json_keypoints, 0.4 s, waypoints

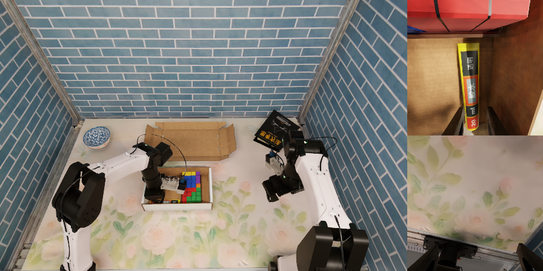R 230 -326 169, -1 0 -100, 34 -94 0, 88. L 276 97 34, -22 -11 -97, -97 -2 22, 27. Camera -119 -62 895, 64 -1 -77, -1 -100 0
{"right": {"points": [231.4, -326.0, 289.1, 211.9, -274.9, 169.4, 248.5, -376.8, 168.9]}, "left": {"points": [302.3, 109.9, 150.7, 252.8, 96.2, 39.7, 299.0, 97.3, 29.1]}}

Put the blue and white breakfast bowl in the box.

{"right": {"points": [231.3, -326.0, 289.3, 212.2, -275.4, 169.5, 248.4, -376.3, 169.1]}, "left": {"points": [307.7, 122.4, 253.4, 259.8, 107.1, 141.8, 306.8, 108.2, 131.9]}}
